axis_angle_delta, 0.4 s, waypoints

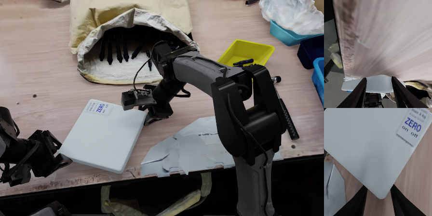R 319 44 32, -24 52 -82, 94 35 -6, 50. L 189 265 46, 21 -36 -91, 80 59 -5, 54. Camera -8 0 698, 47 -2 -88, 0 -100 2

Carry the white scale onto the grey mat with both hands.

right position: -2.0 -3.9 4.8; rotation: 0.65 -0.02 -0.76 15.4; gripper: 4.8
left position: 4.8 -6.2 3.0; rotation: -0.46 -0.42 -0.78 16.1; gripper: 5.1
